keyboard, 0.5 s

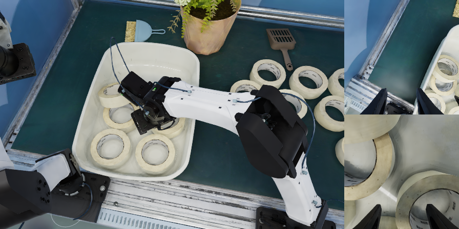R -61 700 357, -14 95 27, 89 0 46, 61. L -356 484 380, -14 87 47, 95 -1 31, 42. Camera 746, 0 88 47, 100 0 0

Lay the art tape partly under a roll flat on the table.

R> f12 L> x1
